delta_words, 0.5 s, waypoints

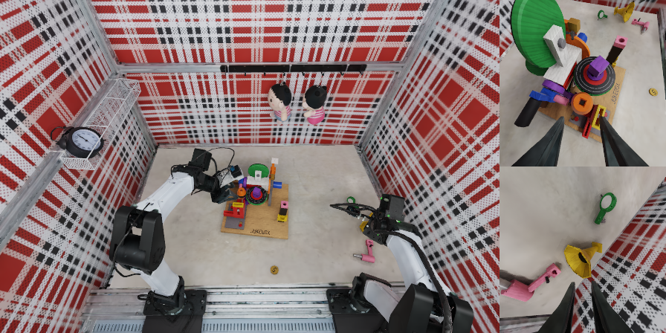R 467 777 359, 33 84 43, 53 -54 66, 24. L -64 711 469, 69 70 19, 27 0 -96, 52. Camera 880, 0 77 64, 100 0 0

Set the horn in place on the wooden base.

R right 10 up 1 away 5 tipaway 2 ccw 5 tipright 2 close 1 L right 0 open 1
